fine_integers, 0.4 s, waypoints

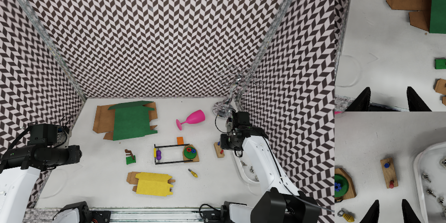R 293 -341 130, 33 -4 -94, -12 -99 0, 34. L 212 350 197, 39 9 -92, 21 -98 0, 51. Camera -42 -53 797, 64 0 -77, 0 -100 -1
29273,-34108,12972,30679,-1911,5187,3406,21189,35031,19660,-30141,-3165,-6308,5146

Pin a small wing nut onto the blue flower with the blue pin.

34292,-33633,9380,30698,-1377,5270,3364,21179,35045,19688,-30146,-3175,-6322,5013
